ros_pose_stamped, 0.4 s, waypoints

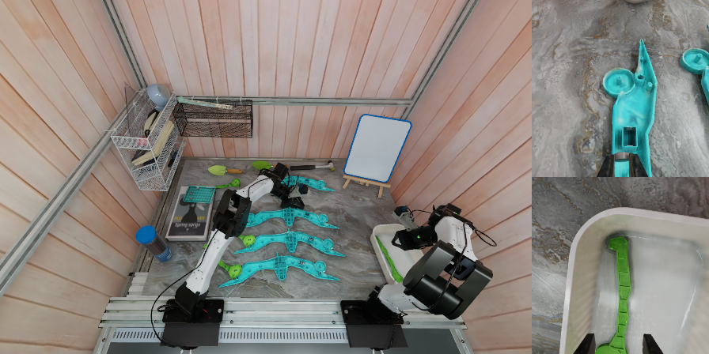R 216 -441 114, 25 14 -96, 24 -97 -8, 31. L 403 -102 64, -24 -80 -54, -96 30 -1, 10. Camera -128 67 886, 65 -1 -76, 0 -100 1
right_pose: {position: {x: 0.2158, y: -0.4405, z: 0.1140}, orientation: {x: -0.983, y: -0.112, z: -0.136, w: 0.057}}
right_gripper: {position: 0.0305}
left_pose: {position: {x: 0.4029, y: -0.1022, z: 0.0636}, orientation: {x: 0.519, y: -0.708, z: 0.287, w: 0.384}}
left_gripper: {position: 0.0101}

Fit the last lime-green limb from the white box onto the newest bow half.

right_pose: {position: {x: 0.2213, y: -0.4416, z: 0.1234}, orientation: {x: -0.980, y: -0.118, z: -0.151, w: 0.051}}
right_gripper: {position: 0.0300}
left_pose: {position: {x: 0.3973, y: -0.1060, z: 0.0516}, orientation: {x: 0.510, y: -0.699, z: 0.290, w: 0.410}}
left_gripper: {position: 0.0058}
